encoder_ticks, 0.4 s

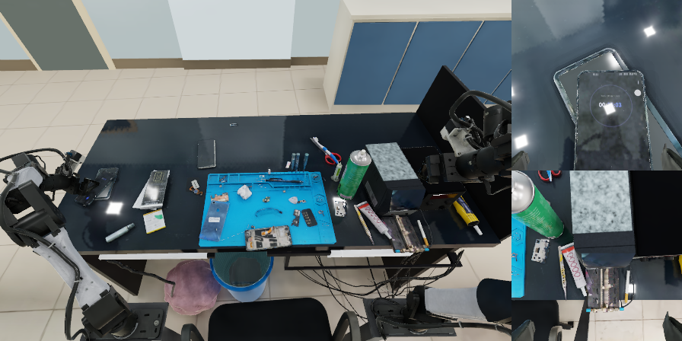R joints -13 77 99 -84 -5 -12, 275 -445 309, 49 -2 -87, 1 -100 2, 92. L joints 42 138 114 -43 38 59, 478 685 56, 63 -25 -73, -41 -91 -5, 92. Camera -126 17 821, 64 1 -77, -1 -100 -2
1902,2923,3176,1095,1989,1911,92,2520,3617,3347,1554,2476,2719,92

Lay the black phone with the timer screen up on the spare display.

1902,2923,3176,1095,1989,1911,92,2511,3641,3341,1549,2474,2715,92
